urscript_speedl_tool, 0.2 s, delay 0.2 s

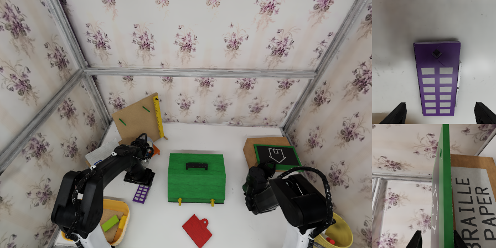R 396 734 440, 75 7 65, 1 99 -11, 28. L -209 792 385, 2 100 1, 97 -2 -23, 75. Camera 851, 0 72 70, 100 1 0

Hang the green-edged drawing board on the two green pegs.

speedl(in_tool([-0.007, 0.005, 0.003, 0.00, 0.00, 0.06]), a=5) # right
rq_move(255) # right
speedl(in_tool([0.000, 0.000, 0.000, 0.00, 0.00, 0.00]), a=5) # left
rq_move(46) # left
